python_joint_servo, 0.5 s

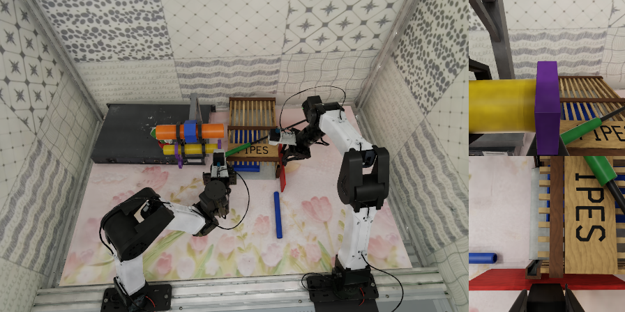R joints 5 119 103 -69 -30 -80, 411 -182 115, 2 51 -86, 100 -6 -2, 34. L joints -51 108 43 69 -50 5, 378 40 179, 100 -3 2, -3 -100 -2, 10. Camera -138 5 928, 57 -1 -82, -5 -100 -2
right.servo_j([0.087, 2.069, 1.798, -1.202, -0.527, -1.395])
right.gripper.move(0.034)
left.servo_j([-0.897, 1.878, 0.750, 1.199, -0.868, 0.082])
left.gripper.move(0.010)

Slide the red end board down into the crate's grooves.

right.servo_j([0.087, 2.073, 1.807, -1.211, -0.513, -1.394])
right.gripper.move(0.033)
left.gripper.move(0.000)
